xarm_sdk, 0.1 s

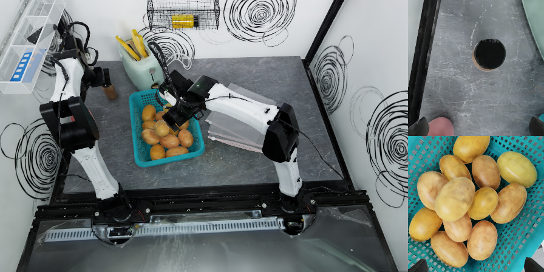R 295 90 176, 27 33 -90, 70 -71 -5, 91. L 478 422 167, 41 8 -91, 20 -98 0, 91. Camera -198 27 901, 49 -3 -87, -5 -100 1
right.set_servo_cartesian([295.4, 89.7, 176.3, -176.7, -25.3, 43.1])
right.set_gripper_position(850)
left.set_servo_cartesian([478.1, 422.3, 167.5, 179.9, -24.7, 11.8])
left.set_gripper_position(850)

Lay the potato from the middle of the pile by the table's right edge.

right.set_servo_cartesian([288.7, 97.9, 172.3, -176.0, -23.2, 43.4])
left.set_servo_cartesian([478.0, 422.2, 167.3, 179.9, -24.7, 11.8])
